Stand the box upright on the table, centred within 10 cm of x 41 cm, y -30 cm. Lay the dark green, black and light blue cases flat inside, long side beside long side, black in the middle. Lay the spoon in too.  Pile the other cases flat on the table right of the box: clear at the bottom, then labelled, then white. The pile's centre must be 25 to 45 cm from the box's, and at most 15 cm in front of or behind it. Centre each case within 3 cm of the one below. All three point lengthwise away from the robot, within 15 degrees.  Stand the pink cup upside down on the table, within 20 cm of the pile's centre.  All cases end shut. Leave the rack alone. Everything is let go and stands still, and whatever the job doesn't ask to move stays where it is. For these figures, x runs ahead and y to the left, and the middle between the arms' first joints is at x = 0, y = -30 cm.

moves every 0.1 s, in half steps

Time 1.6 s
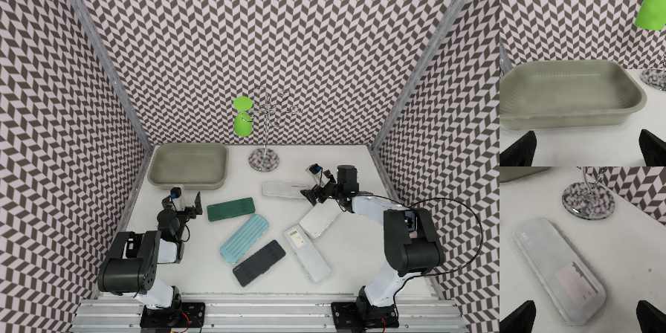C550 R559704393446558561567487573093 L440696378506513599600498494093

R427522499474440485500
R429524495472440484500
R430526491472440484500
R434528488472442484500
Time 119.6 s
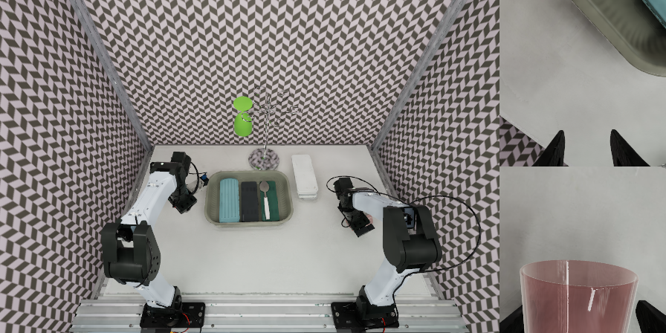C550 R610722359553584510530493405092 L440697362491599513571515431042

R523470522534506438500
R520472519532506437500
R519478516530506437500
R518480514530504437500
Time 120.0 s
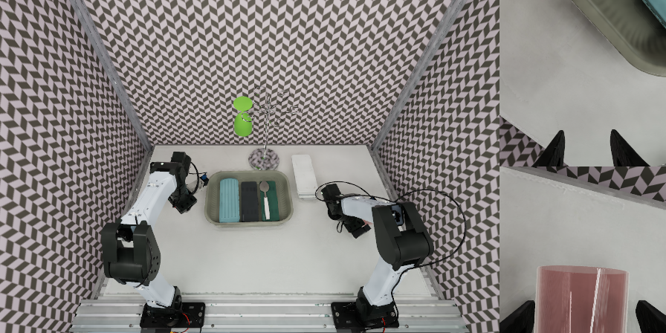C550 R611721360574564518529493404092 L440697362491599513571515431042

R517478511530504437500
R514474512529502443500
R510472513529502449500
R507474509523502464500
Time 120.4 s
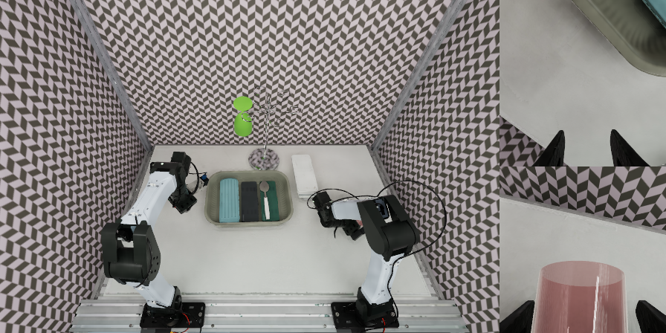C550 R613720360588543522527494404092 L440697362491599513571515431042

R503478508520502476500
R501482507515500484500
R500484506513500490500
R498490506509498493500
